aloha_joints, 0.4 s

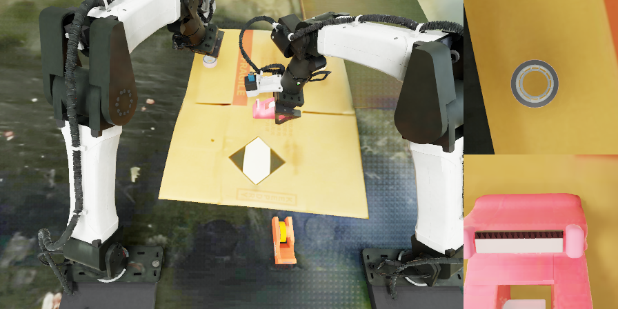R joints 29 134 110 -60 -9 -60, 401 -57 37, 0 18 -98, 100 -1 0, 90. L joints -16 131 115 -45 1 0, 538 151 110, 46 -15 -87, -29 -96 1, 77. Camera -38 75 596, 46 -1 -89, 1 -100 2
[-0.286, 2.282, 2.006, -0.787, 0.013, -0.001, 0.82, 0.508, 2.345, 1.918, -1.054, -0.156, -1.045, 0.96]

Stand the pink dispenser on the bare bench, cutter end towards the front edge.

[-0.286, 2.282, 2.006, -0.787, 0.013, -0.001, 0.83, 0.518, 2.324, 1.883, -1.029, -0.194, -1.040, 0.51]
